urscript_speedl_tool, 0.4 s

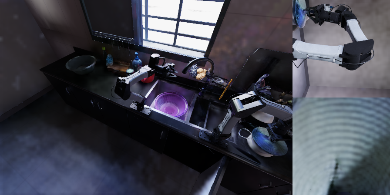R 804 733 338, 31 95 -4, -15 1 -99, 36. L 209 514 721, 88 3 -47, 3 -100 0, 34. Camera 1068, 0 73 69, 100 1 0

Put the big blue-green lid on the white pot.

speedl(in_tool([0.002, 0.000, 0.000, 0.00, 0.00, 0.00]), a=5) # right
rq_move(88) # right
speedl(in_tool([0.000, 0.000, 0.000, 0.00, 0.00, 0.00]), a=5) # left
rq_move(161) # left
